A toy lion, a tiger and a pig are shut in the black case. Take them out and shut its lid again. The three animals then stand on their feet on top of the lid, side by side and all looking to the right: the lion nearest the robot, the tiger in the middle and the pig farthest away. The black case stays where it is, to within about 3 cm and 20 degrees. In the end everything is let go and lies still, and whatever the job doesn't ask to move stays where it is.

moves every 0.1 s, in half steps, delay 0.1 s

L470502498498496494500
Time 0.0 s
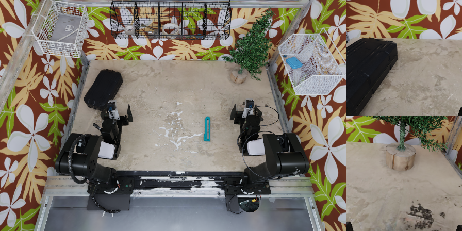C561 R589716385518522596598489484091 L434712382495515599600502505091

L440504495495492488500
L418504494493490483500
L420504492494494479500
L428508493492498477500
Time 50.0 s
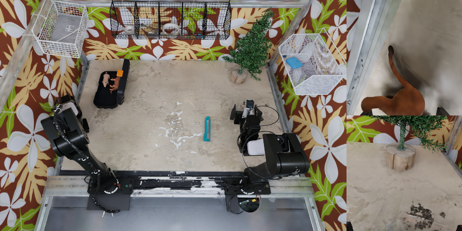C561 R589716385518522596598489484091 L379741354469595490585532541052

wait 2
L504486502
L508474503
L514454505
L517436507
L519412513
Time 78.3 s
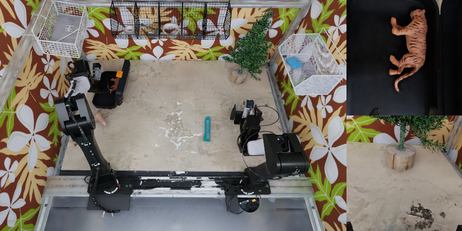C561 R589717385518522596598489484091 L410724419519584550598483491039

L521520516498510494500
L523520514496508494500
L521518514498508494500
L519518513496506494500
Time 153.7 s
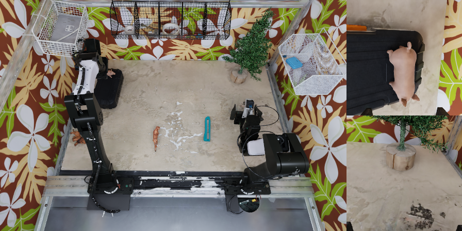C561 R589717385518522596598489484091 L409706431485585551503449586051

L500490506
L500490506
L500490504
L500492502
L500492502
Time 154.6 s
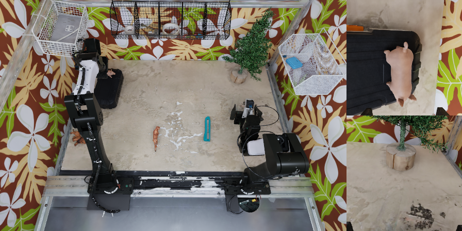C561 R589717385518522596598489484091 L409705432485584553503447585051

hold
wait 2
L516502473496510504500
L530506448489520507500
L541508433487526509500
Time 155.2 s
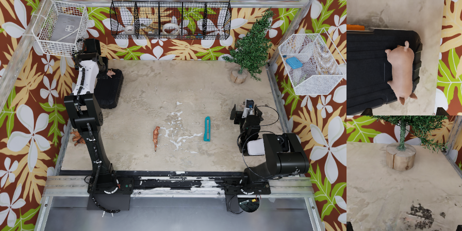C561 R589717385518522596598489484091 L410706428486585551505449586051

L547504431487532511500
L549512432485534511500
L545518439483534511500
L545520437481536511500
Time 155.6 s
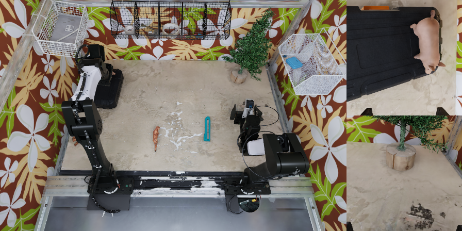C561 R589717385518522596598489484091 L418705417489587548519454587051

L549524432479538510500
L545526431479534508500
L550524428477536508500
L552524426477536510500
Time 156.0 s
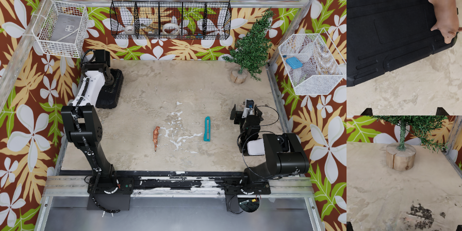C561 R589717385518522596598489484091 L425705408491589544535461585051

L545526431477534508500
L548528427475536510500
L548528425473536512500
L541528433475532510500
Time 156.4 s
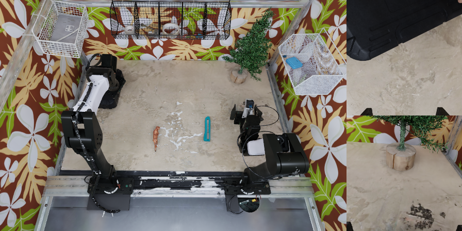C561 R589717385518522596598489484091 L433707399494592539550469581051

L546528427473534512491
L544528425473536512491
L535526432475530512494
L540526429475532514500
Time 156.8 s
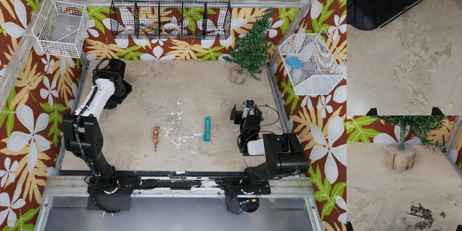C561 R589717385518522596598489484091 L442708390496595532564477574043

L542526427473534514500
L533526434475530514500
L537526433473532514500
L540528429471534516500
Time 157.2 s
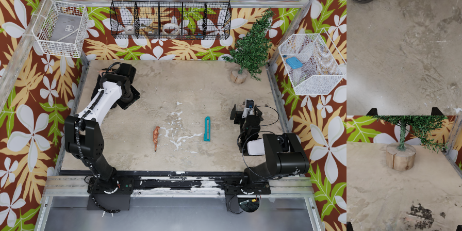C561 R589717385518522596598489484091 L450710383496597526575486564043

L529526438475528514500
L537526435473532516500
L539526431471534518500
L527524442475528516500
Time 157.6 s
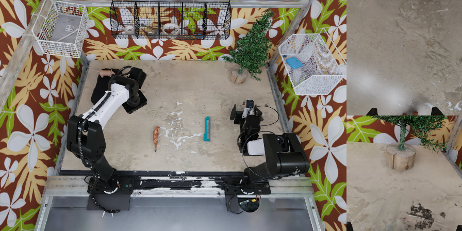C561 R589717385518522596598489484091 L458711376495598520585494552043

L535526440473532516500
L539528441471534518500
L528528452473526516500
L538528451471532518500
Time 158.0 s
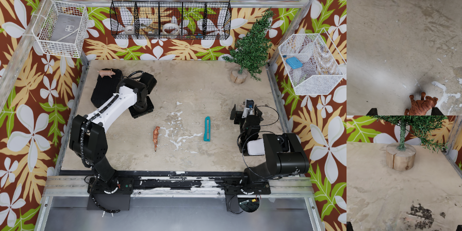C561 R589717385518522596598489484091 L467712368493599513593501537043

L542526449470534520500
L529522458475526516500
L531524456473528518500
L525522458473526518500
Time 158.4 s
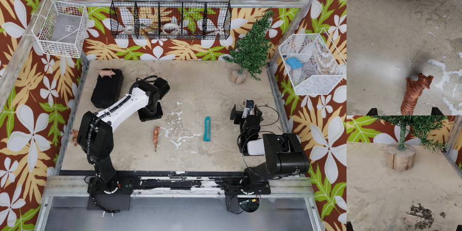C561 R589717385518522596598489484091 L474714363490599508597508523043

L529522462473526518500
L519522465477522514500
L510520469479518514500
L506518470479516514500
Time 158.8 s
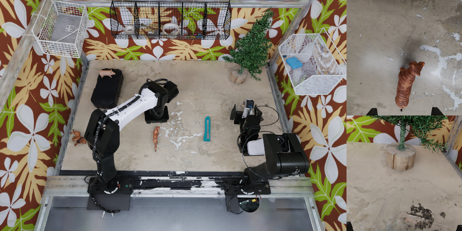C561 R589717385518522596598489484091 L480715360487599504598513512043

L510518475479516514500
L510520475479514514500
L506518474479514512500
L504518476479512512500
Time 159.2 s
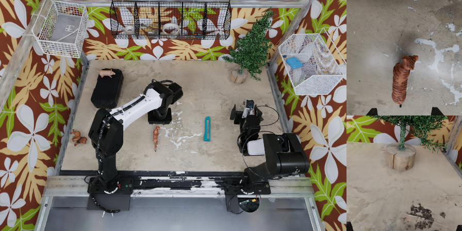C561 R589717385518522596598489484091 L482716359485599502599515506043

L506518474479512512500
L506518476481512513500
L500518476481508513500
L494516479483506511500
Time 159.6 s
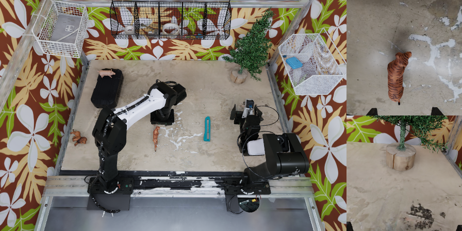C561 R589717385518522596598489484091 L485716357483599500599517501043

L489514481483504511500
L489516483483504509500
L489516483485502509500
L491514485487502507500
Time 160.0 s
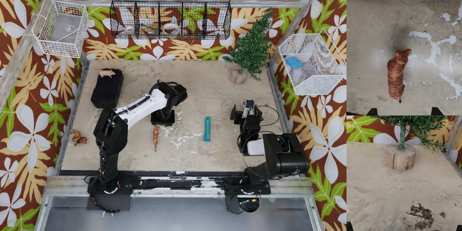C561 R589717385518522596598489484091 L485717356481598498598519499043

L495508490492500505500
L496502494496500504500
hold
hold
